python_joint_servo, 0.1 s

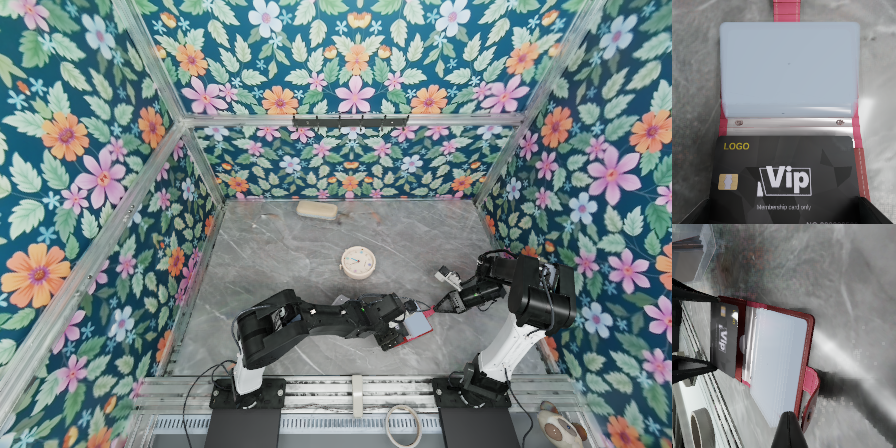R joints -20 108 54 -65 -45 -57, 225 -265 47, -10 78 -62, 36 -56 -75, 0. L joints -67 109 62 -10 0 1, 173 -106 38, 21 -50 -84, -93 -37 -1, 84. Camera -110 62 911, 62 0 -78, 0 -100 0
right.servo_j([-0.353, 1.887, 0.936, -1.133, -0.780, -0.995])
right.gripper.move(0.000)
left.servo_j([-1.168, 1.907, 1.080, -0.168, 0.002, 0.013])
left.gripper.move(0.084)

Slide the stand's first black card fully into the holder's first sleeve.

right.servo_j([-0.364, 1.922, 0.939, -1.209, -0.749, -0.943])
left.servo_j([-1.170, 1.903, 1.082, -0.163, -0.002, 0.015])
left.gripper.move(0.064)
